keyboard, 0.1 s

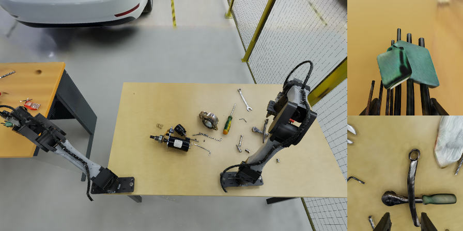R 526 848 505, 0 100 4, 90 1 -44, 34. L -833 908 475, -83 53 20, 25 3 97, 55. Camera 957, 1 86 52, 100 -1 0

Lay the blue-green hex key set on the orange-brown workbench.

R> a1 x1 L> d1 x41
